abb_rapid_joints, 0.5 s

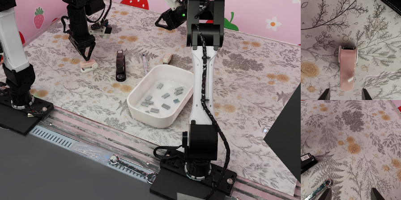R joints 24 136 116 -32 -45 -40, 484 32 140, 12 83 -55, 99 -16 -3, 49. L joints -16 92 59 -57 0 16, 258 235 71, 0 -1 -100, -51 -86 0, 40. Camera -535 -444 795, 65 34 -69, 45 -89 -2
T_ROB_R: MoveAbsJ [23.5,135.8,115.7,-31.6,-45.5,-40.3], vmax, fine, tool0;
T_ROB_R: g_MoveTo 48.6;
T_ROB_L: MoveAbsJ [-15.7,92.3,59.2,-56.6,-0.1,15.7], vmax, fine, tool0;
T_ROB_L: g_MoveTo 39.6;

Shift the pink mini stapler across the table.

T_ROB_R: MoveAbsJ [23.5,135.9,115.7,-31.2,-45.3,-40.3], vmax, fine, tool0;
T_ROB_R: g_MoveTo 47.5;
T_ROB_L: MoveAbsJ [-15.6,93.6,56.7,-52.7,0.1,17.5], vmax, fine, tool0;
